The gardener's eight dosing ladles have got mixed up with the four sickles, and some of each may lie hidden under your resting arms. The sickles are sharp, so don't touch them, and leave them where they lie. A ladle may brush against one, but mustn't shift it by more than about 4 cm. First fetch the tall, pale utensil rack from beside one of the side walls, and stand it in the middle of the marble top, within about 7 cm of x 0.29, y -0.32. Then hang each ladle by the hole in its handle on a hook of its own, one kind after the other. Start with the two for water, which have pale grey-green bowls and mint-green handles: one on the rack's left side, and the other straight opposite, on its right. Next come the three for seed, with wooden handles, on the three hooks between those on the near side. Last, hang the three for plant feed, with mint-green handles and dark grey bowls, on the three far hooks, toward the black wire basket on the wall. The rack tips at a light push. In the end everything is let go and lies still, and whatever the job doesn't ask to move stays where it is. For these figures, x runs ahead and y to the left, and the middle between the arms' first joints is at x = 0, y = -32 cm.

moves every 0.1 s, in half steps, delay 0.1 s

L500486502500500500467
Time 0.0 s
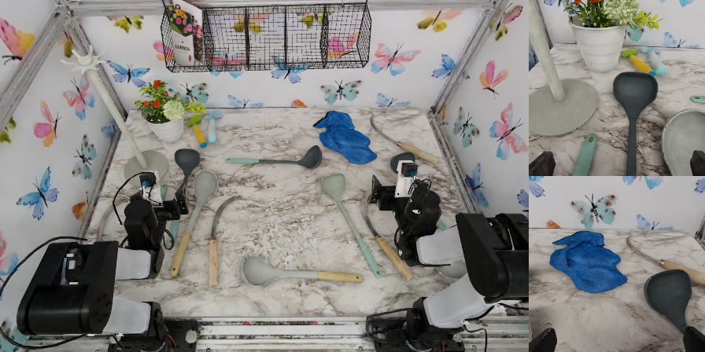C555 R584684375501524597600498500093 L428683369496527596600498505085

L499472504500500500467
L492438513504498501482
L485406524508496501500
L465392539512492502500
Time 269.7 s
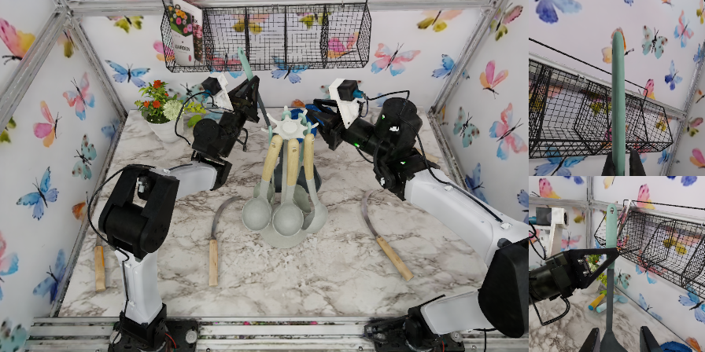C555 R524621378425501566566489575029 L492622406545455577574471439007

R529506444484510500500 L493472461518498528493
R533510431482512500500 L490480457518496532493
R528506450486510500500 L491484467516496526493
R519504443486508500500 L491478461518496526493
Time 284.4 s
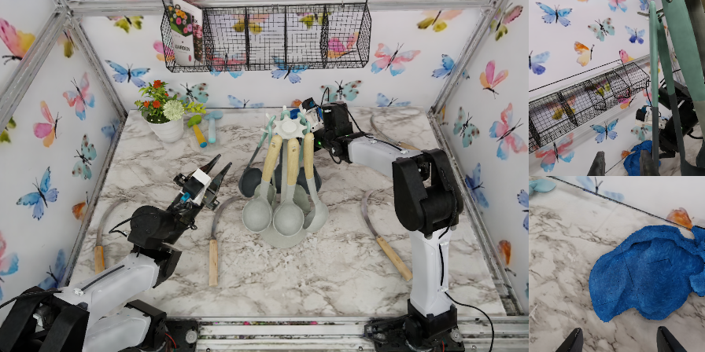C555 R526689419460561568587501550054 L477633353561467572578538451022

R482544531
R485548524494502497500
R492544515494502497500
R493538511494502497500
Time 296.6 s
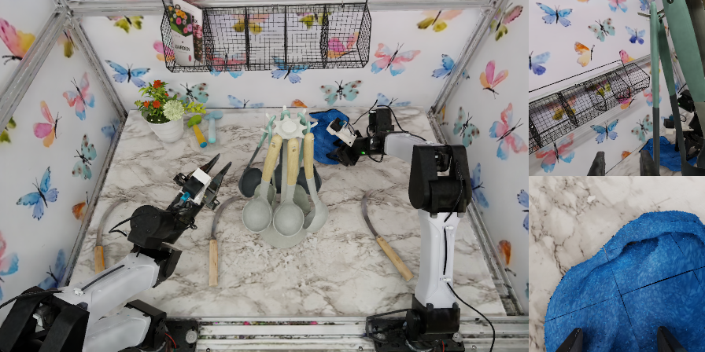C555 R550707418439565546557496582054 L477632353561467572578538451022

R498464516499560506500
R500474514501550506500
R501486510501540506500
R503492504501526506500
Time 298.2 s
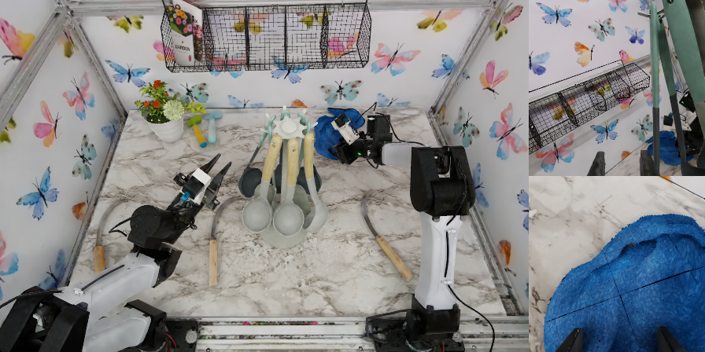C555 R558707422449562560574495567054 L477632353561467572578538451022

R553506477492464503500
R545506474492464503500
R538506471490466503500
R530506470490472503500
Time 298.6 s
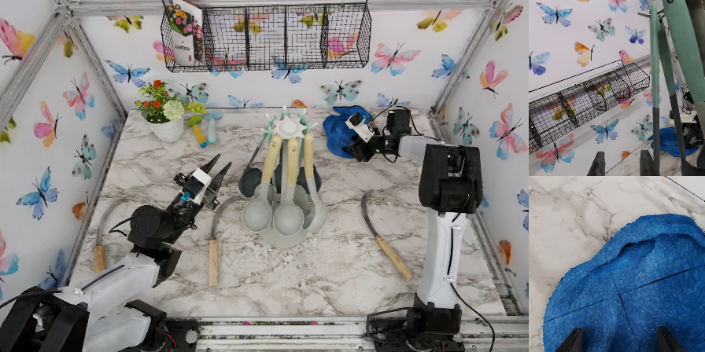C555 R569707424441562552563494578054 L477632353561467572578538451022

R524504468490476503500
R518506469490480503500
R516506472490482503500
R517506474490486503500
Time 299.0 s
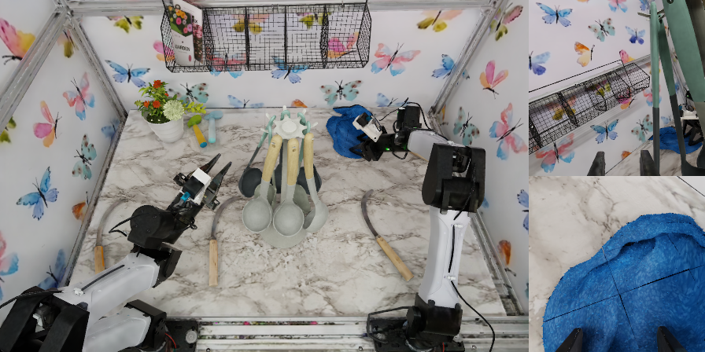C555 R572707423437562547556494583054 L477632353561467572578538451022

R513504474490490503500
R513504476490490503500
R515504478490490503500
R515504480490492503500
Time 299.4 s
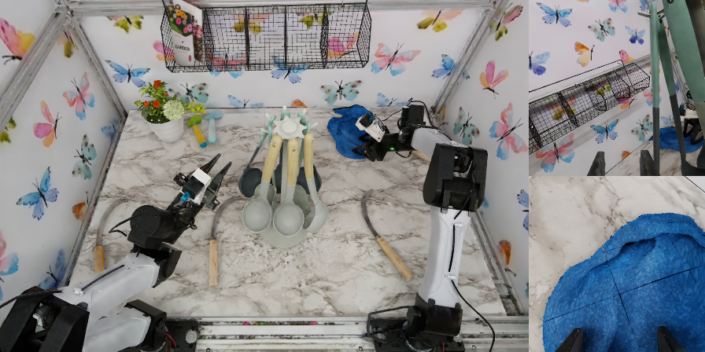C555 R574707422435562543551494586054 L477632353561467572578538451022

R513504478490494503500
R509504479490496503500
R506504481490498503500
R504504481490500503500
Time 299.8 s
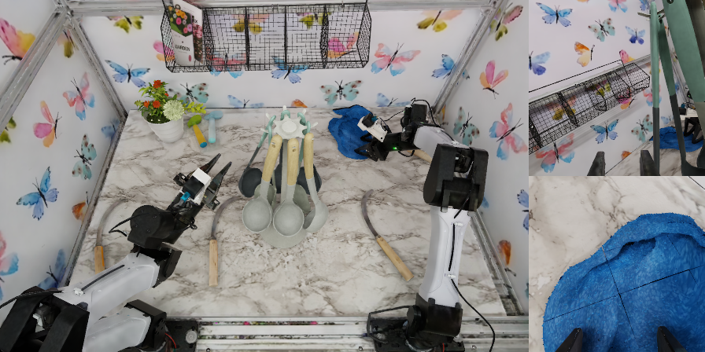C555 R575707422434562542550494587054 L477632353561467572578538451022

R504504481490500503500
R504504481490500503500
R504504483490500503500
R502504486490500501500
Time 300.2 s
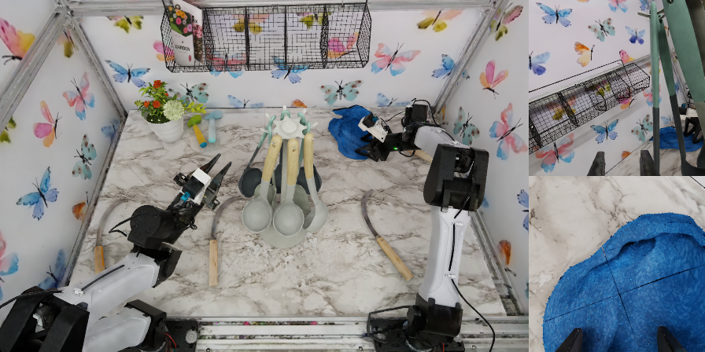C555 R575707421433562541549495587054 L477632353561467572578538451022

R498504488492500501500
R497504490
R495504493
R495504495
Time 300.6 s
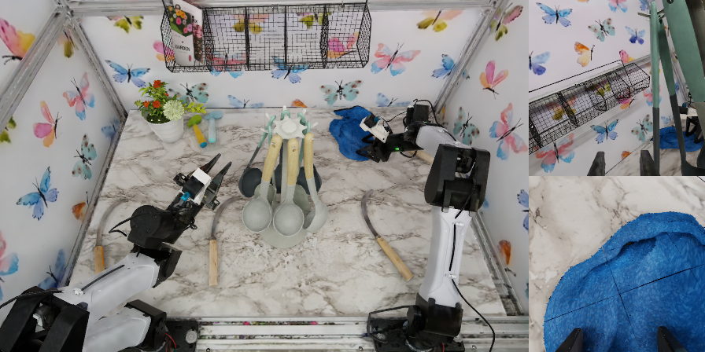C555 R576707421433562540549497587054 L477632353561467572578538451022

R497504494
R497504494
R497504494
R491502493498498500500
R489502491498494500500
R482502488498488500500
R478502485496484501500
R472502486498480500500
R466502484498478502500
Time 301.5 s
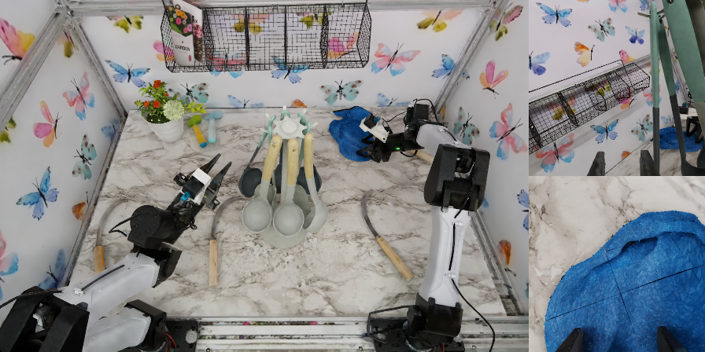C555 R576707420432564536545497589054 L477632353561467572578538451022

R461502483498476502500
R455502482499476504500
R453502482501478504500
R453502482501480506500
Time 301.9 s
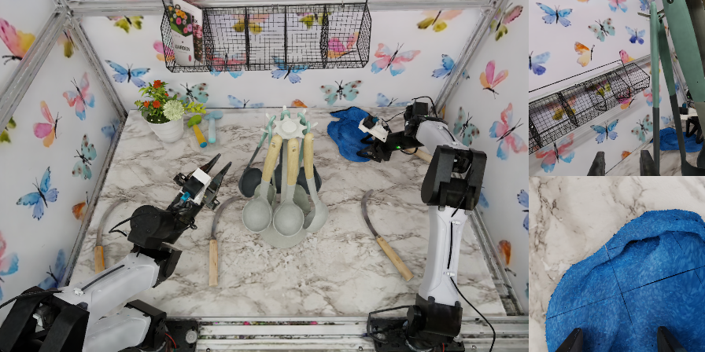C555 R574707418430565531538497592054 L477632353561467572578538451022

R458502486501484506517
R462502491501488506517
R469502498503490504510
R472504504504492501500
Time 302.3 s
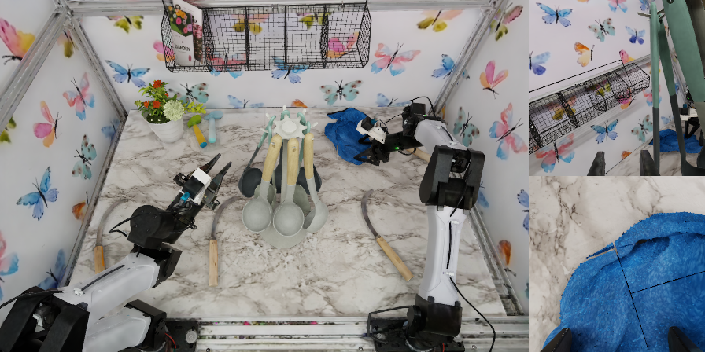C555 R572706416428564527535499594070 L477632353561467572578538451022

R474504503504492501500
R475504505504494501500
R475498505504494501500
R476494505504496501500
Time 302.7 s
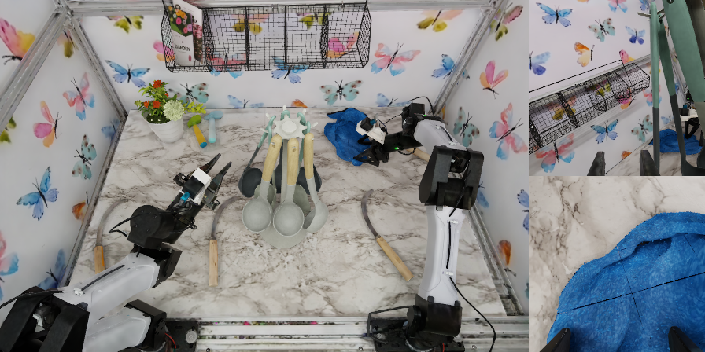C555 R572707416428564527534499594071 L477632353561467572578538451022

R478486505
R480480505
R482470504
R482460504
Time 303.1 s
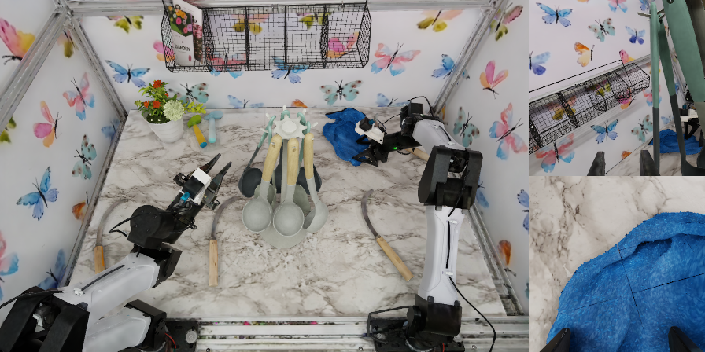C555 R571706416428564526533499594071 L477632353561467572578538451022

R485452506
R487446508506498503500
R489448512508498503500
R492450517513498504500
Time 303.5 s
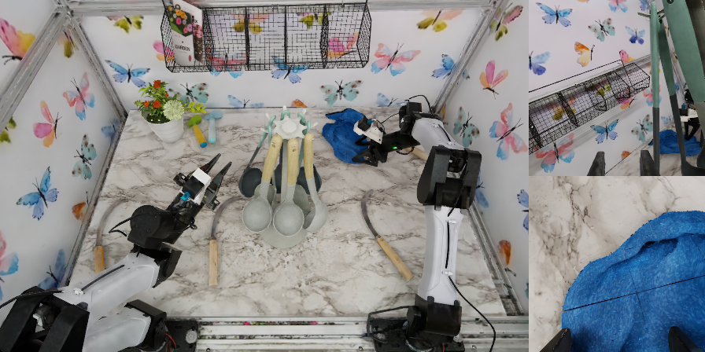C555 R570706414428566522533504594071 L477632353561467572578538451022

R493450523515498504500
R492452527519498504500
R492452529519498504500
R492452527521498505500
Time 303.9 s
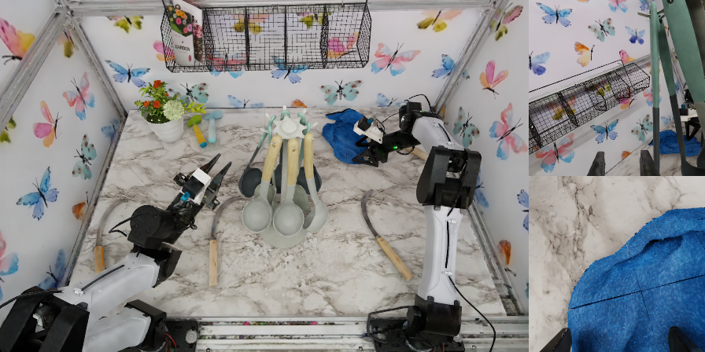C555 R570706413428567521533506594071 L477632353561467572578538451022

R494454527521498505500
R493462521517498504500
R494464517513500504500
R496466513511500505500
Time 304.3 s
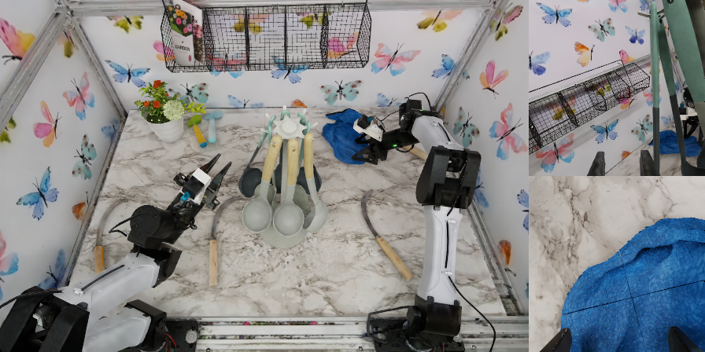C555 R569704416428565524532501595071 L477632353561467572578538451022

R497470508508500503500
R501474504
R500480502
R502488500
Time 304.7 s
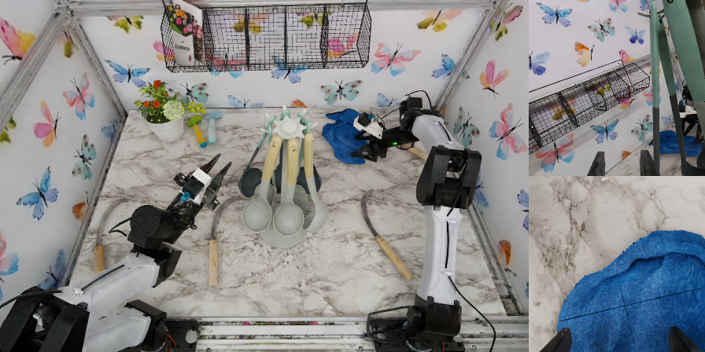C555 R569700417427563526532498595071 L477632353561467572578538451022

hold
R501508496
R501510496
R501510496
R501510496
R501510496
R501510496
R501508496
R501508496
R501508496
R502508498
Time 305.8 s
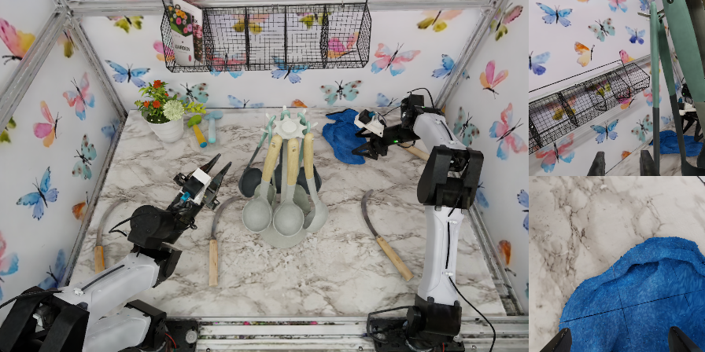C555 R569699417427563526532498595071 L477632353561467572578538451022

R502506498
hold
hold
hold
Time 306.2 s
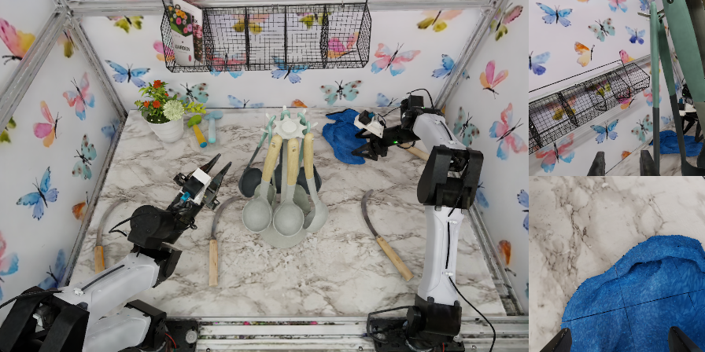C555 R569700417427563526532498595071 L477632353561467572578538451022

hold
R500502502500508500484
R503502504500516500484
R503496508502528500490
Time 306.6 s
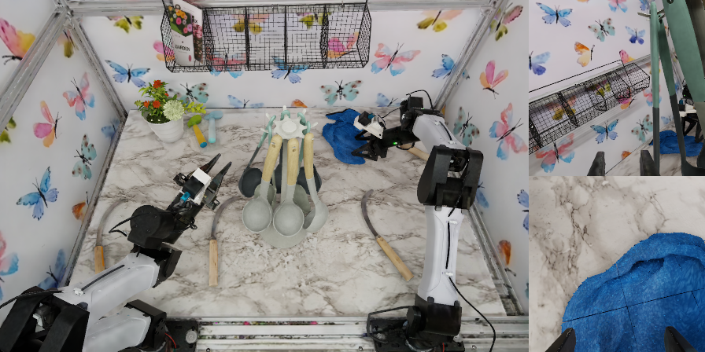C555 R568704414427564525536504593056 L477632353561467572578538451022

R505474524510540497500
R505460536515548494500
R504460544517550494500
R503466550517552494500
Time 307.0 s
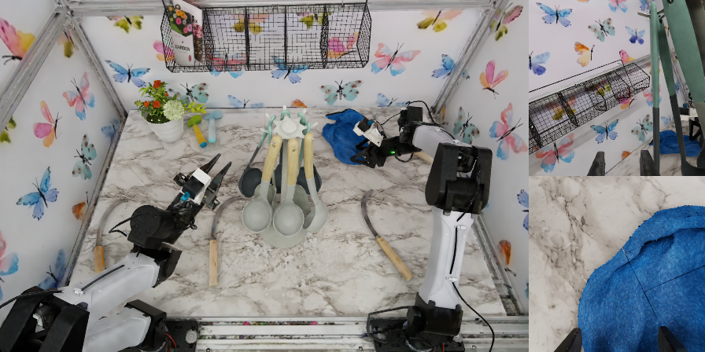C555 R568704412435566538554506584055 L477632353561467572578538451022

R507470550516554496500
R510472547516556496500
R510466547516556496500
R510464547518558496500
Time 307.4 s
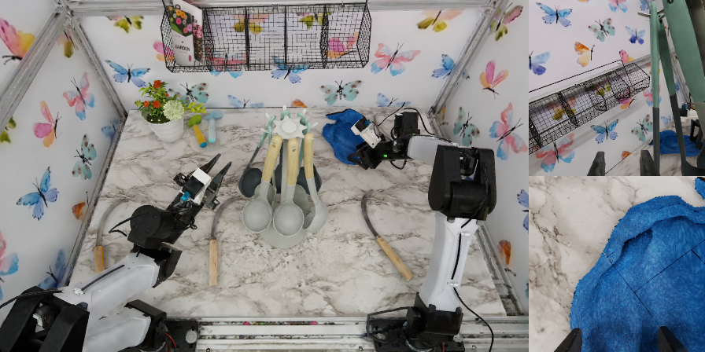C555 R568705413447568551573505568055 L477632353561467572578538451022

R510464547518558496500
R512472545518552496500
R514480545518546496500
R516486540518532496500
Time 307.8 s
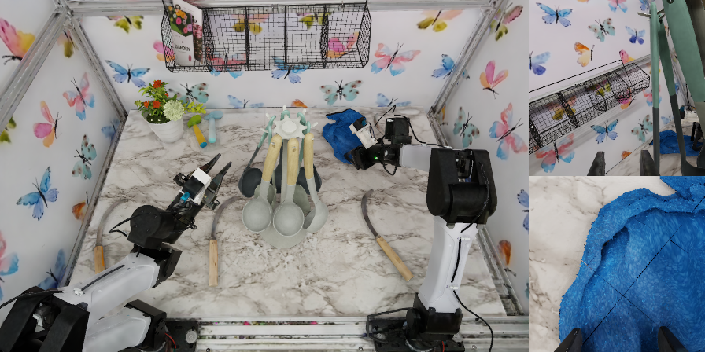C555 R567706414460568561585503553055 L477632353561467572578538451022

R516494532516522496500
R516498526514514496500
R513504522512510496500
R509508519510508497500
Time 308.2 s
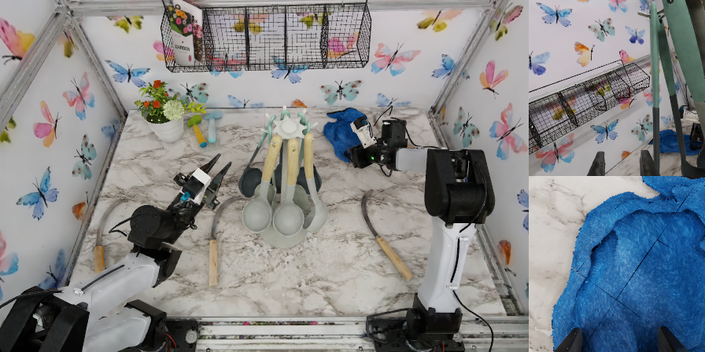C555 R569706417465566566588501547055 L477632353561467572578538451022

R506512517510506497500
R506512515508504497500
R506512515506504497500
R506512515506500497500
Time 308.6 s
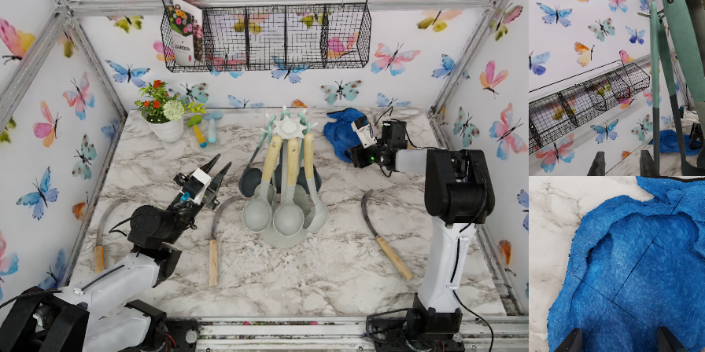C555 R569706417465566567589500546055 L477632353561467572578538451022

R508512515506494497500
R510512517506486497500
R510510517506476497500
R512510516506468497500
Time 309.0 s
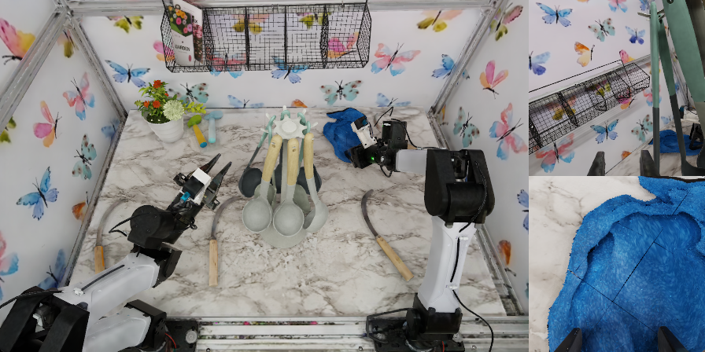C555 R569706417462565566587500550055 L477632353561467572578538451022

R514510514504462497500
R512512511504458497500
R507512507504456497500
R505514503502454500500
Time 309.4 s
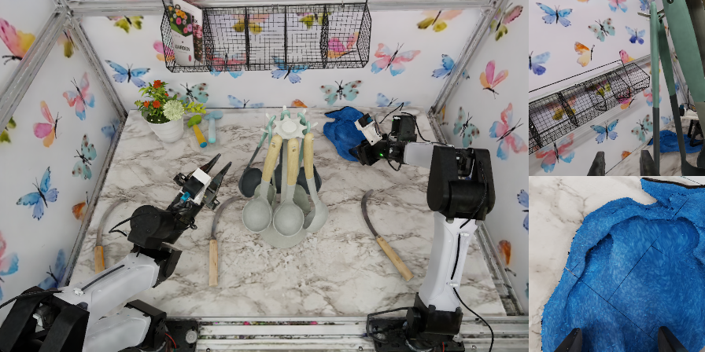C555 R573706420451564558576499565055 L477632353561467572578538451022

R502514502502454500500
R500514500502456500500
R499516494502460500500
R497516492500466502500
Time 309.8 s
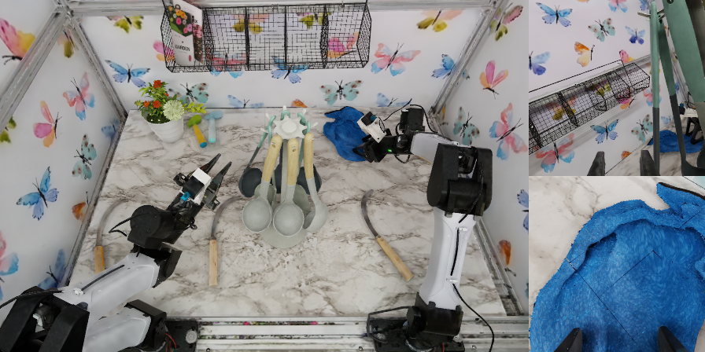C555 R575706421441564549564499577055 L477632353561467572578538451022

R497514492500472502500
R495514495500480502500
R495514495500486502500
R494514499502490502500
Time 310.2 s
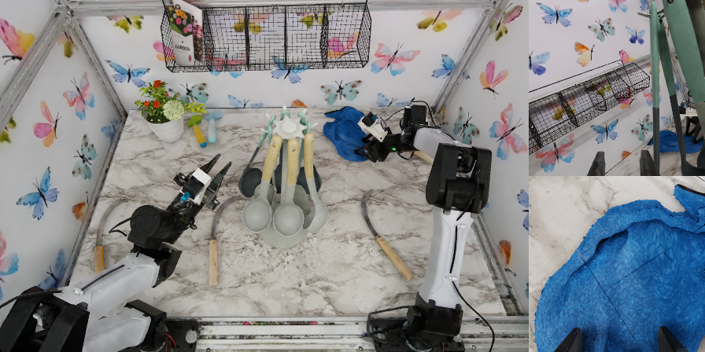C555 R574706420437565544557500582055 L477632353561467572578538451022

R496514503502492502500
R499514506502494502500
R499512504
R500512500
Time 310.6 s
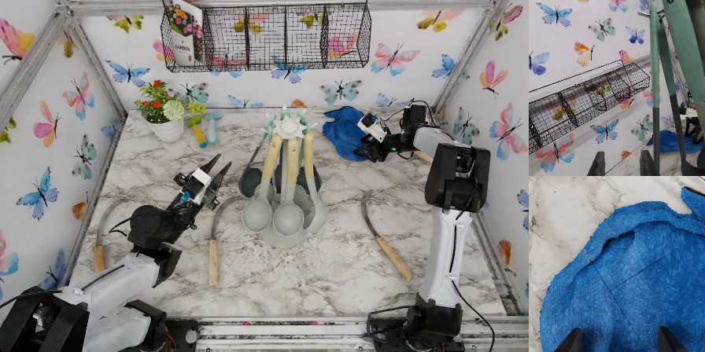C555 R574706421435563543555499584055 L477632353561467572578538451022

R502510500
R502510500
R502510500
R502508498
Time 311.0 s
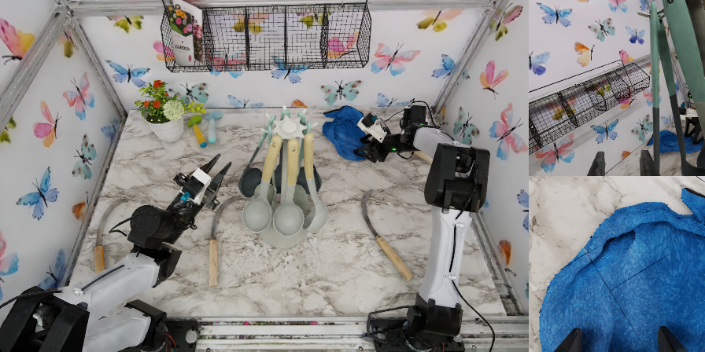C555 R574707421435563543554499584055 L477632353561467572578538451022

R502508498
R502508498
R502508498
R504508499
R502508498
R502508498
R502506500
R504506499
R504506499
R502506498
R502506498
R502506498
R502506498
R502504498
R500504498498500500510
R500504498498502500510
R500504498500502500507
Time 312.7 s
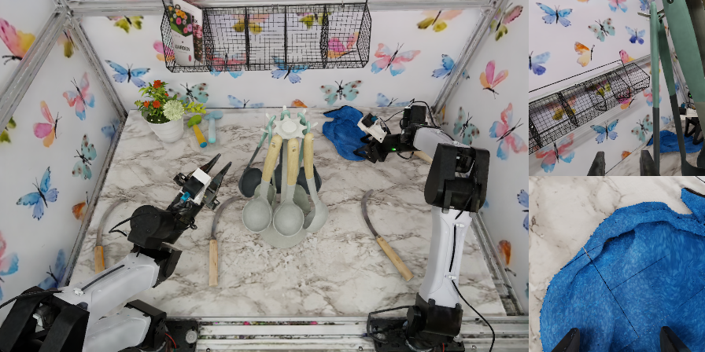C555 R574707421435562543554498584064 L477632353561467572578538451022

R500504498
hold
R499502496
R499494494
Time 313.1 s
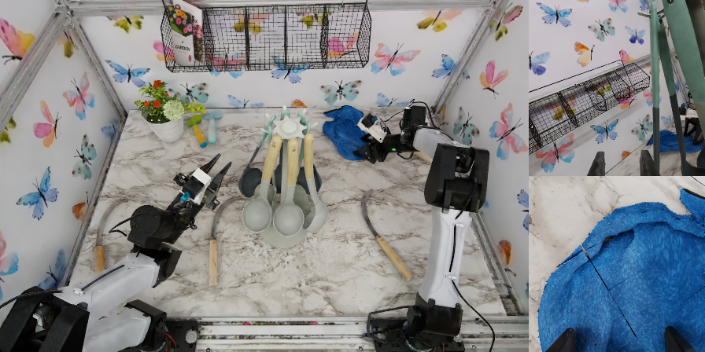C555 R574707421435562544554497584064 L477632353561467572578538451022

R499486494
R501476494
R499468494
R495464497496508501500
R492460499498516498500
R488460502498530498500
R483462506500542498500
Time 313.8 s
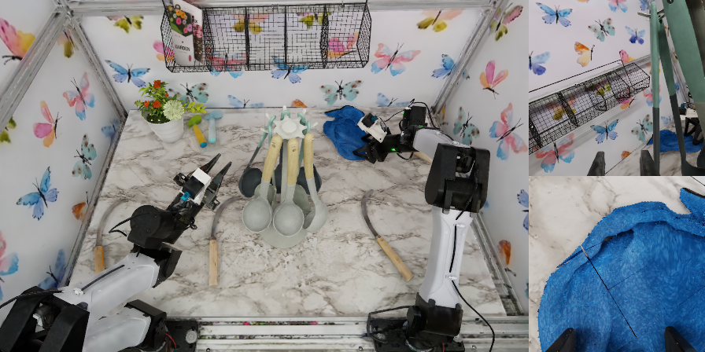C555 R574707421438563547559498581065 L477632353561467572578538451022

R478462513502548500500
R474462518506550499500
R475464522506546501500
R475468522508542501500
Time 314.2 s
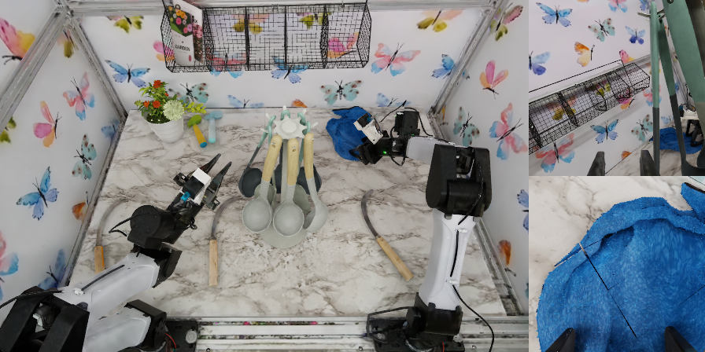C555 R572707422455566560578496563065 L477632353561467572578538451022

R480474517506528503500
R485480510506516503500
R491486505505506503500
R490486501
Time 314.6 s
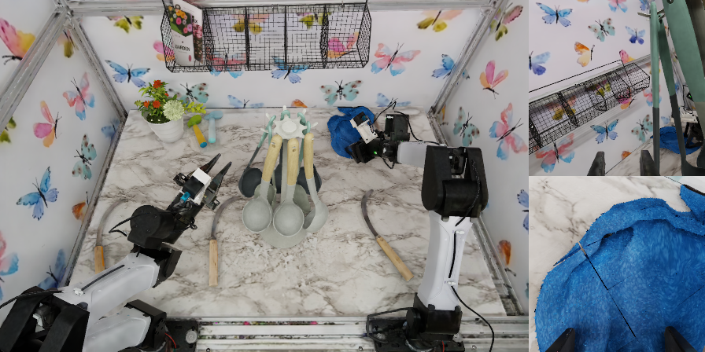C555 R570707423461565565583495555065 L477632353561467572578538451022

R490492499
R490498497
R490500497
R490504497
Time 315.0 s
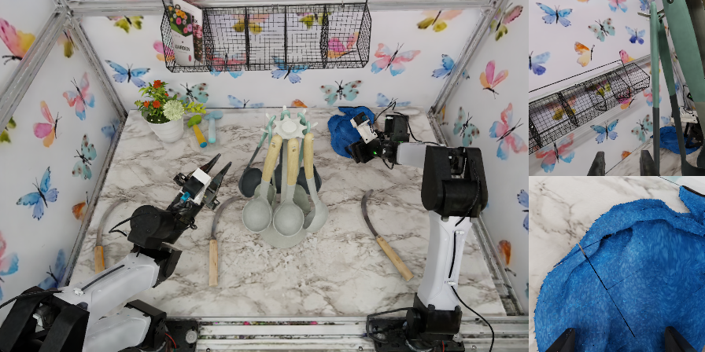C555 R571707423461564566583494555065 L477632353561467572578538451022

R490502497
R489504495
R489504495
R489502495
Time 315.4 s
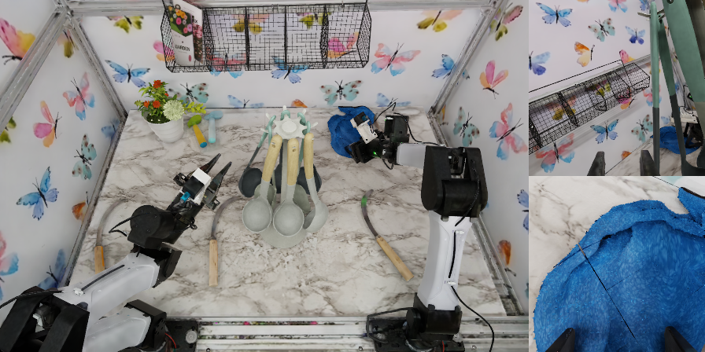C555 R571707424461563567583494555065 L477632353561467572578538451022

R489502495
R489502495
R489504495
R489502495
R491502495
R491502495
R493504495
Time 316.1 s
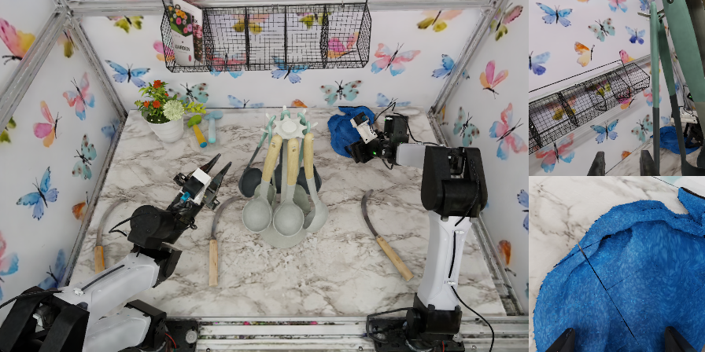C555 R570707424461563567584494554065 L477632353561467572578538451022

R493502495
R493502495
R493504495
R493502495
R494502497
R494500497
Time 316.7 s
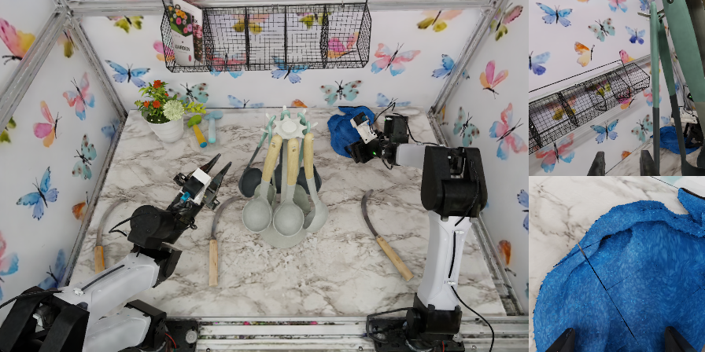C555 R570707424461563567584494554065 L477632353561467572578538451022

R495500497
R495500497
R497502496
R497502496
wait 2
R497500494498494502500
R497500492498490500500
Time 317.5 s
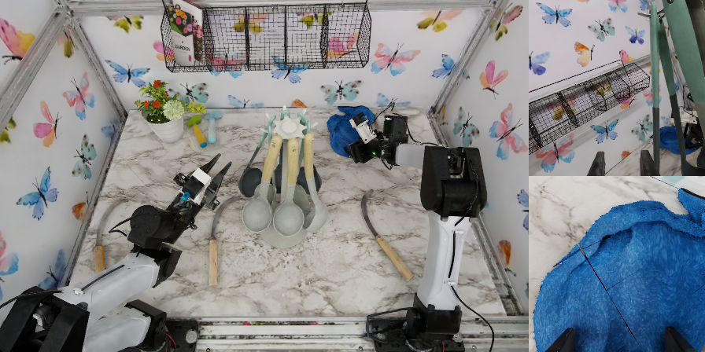C555 R570707424460563567583494555065 L477632353561467572578538451022

R496500488498480500500
R498500484498474500500
R502500482498466500500
R506500481500464498500
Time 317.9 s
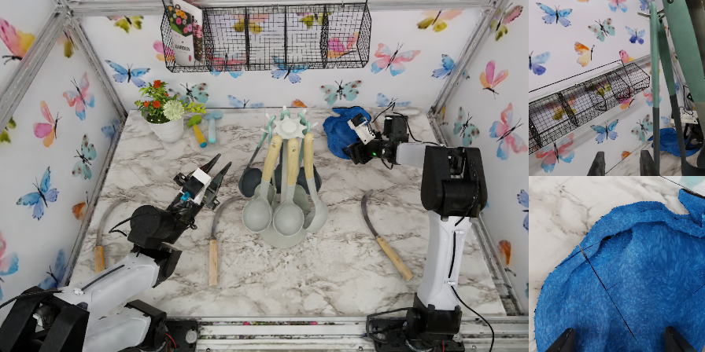C555 R567707421451563560575496565065 L477632353561467572578538451022

R505500479500460498500
R505500477502460498500
R505500477502458498500
R507500477502458498500
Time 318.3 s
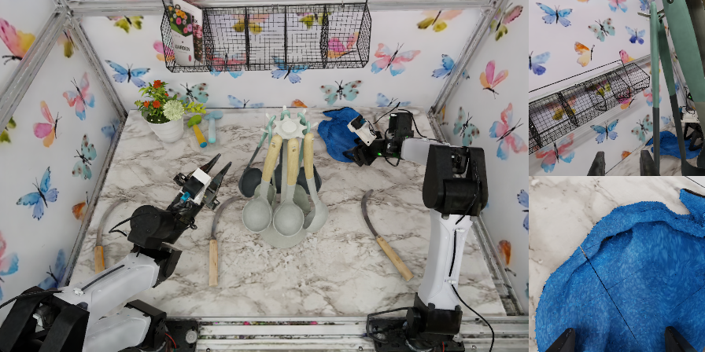C555 R566707418440563549561496579065 L477632353561467572578538451022

R507500477502458498500
R507500475502458498500
R509500475502458498500
R508500473501458496500
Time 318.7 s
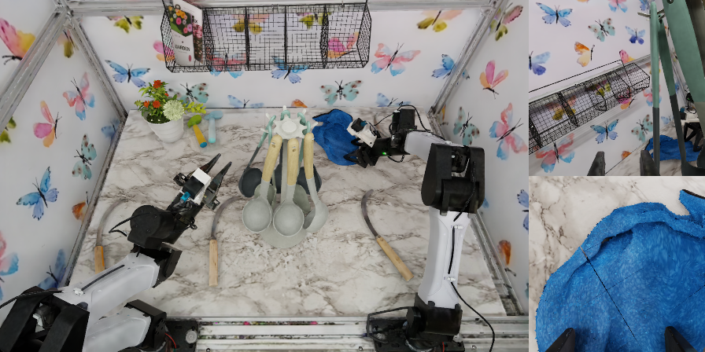C555 R565707416431562537545496589065 L477632353561467572578538451022

R511500474501462496500
R511498474501466496500
R513500478501472496500
R516500482501478496500
